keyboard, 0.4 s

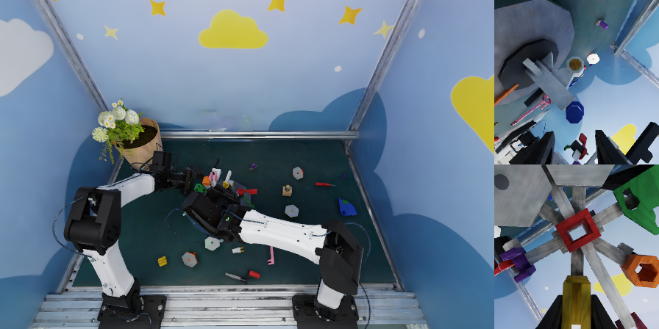R -70 626 428, 5 33 94, -84 -49 22, 22. L -158 755 522, 87 44 21, 17 -68 71, 41. Camera 889, 0 77 63, 100 0 0

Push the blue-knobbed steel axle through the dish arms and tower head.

R> x22 L> d14 f8 w3 x1
